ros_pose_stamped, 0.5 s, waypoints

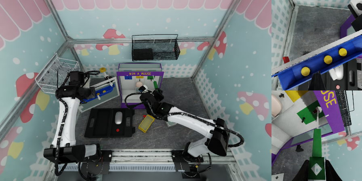R 338 -98 290, 93 -27 -23, 7 -50 86, 26. L 310 331 301, 57 5 -82, 10 -100 0, 0. Camera -126 37 881, 62 1 -78, 0 -100 -1
right_pose: {position: {x: 0.3377, y: -0.0979, z: 0.2898}, orientation: {x: 0.723, y: 0.307, z: 0.478, w: 0.393}}
right_gripper: {position: 0.0257}
left_pose: {position: {x: 0.3099, y: 0.3313, z: 0.3013}, orientation: {x: -0.952, y: -0.046, z: -0.302, w: 0.013}}
left_gripper: {position: 0.0000}

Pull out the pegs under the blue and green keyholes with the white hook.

right_pose: {position: {x: 0.3426, y: -0.0945, z: 0.3055}, orientation: {x: 0.721, y: 0.315, z: 0.481, w: 0.386}}
right_gripper: {position: 0.0130}
left_pose: {position: {x: 0.3099, y: 0.3317, z: 0.3016}, orientation: {x: -0.952, y: -0.048, z: -0.303, w: 0.012}}
left_gripper: {position: 0.0005}
